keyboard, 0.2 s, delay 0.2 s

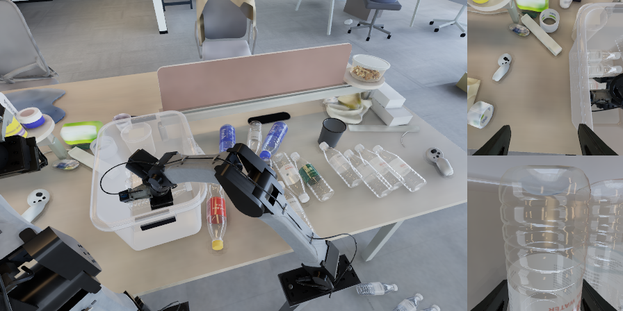R -261 687 441, -35 90 28, -31 -39 87, 69. L -439 380 317, -17 84 52, 95 0 32, 70. Camera 719, 0 74 67, 100 0 0

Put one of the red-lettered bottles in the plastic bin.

-
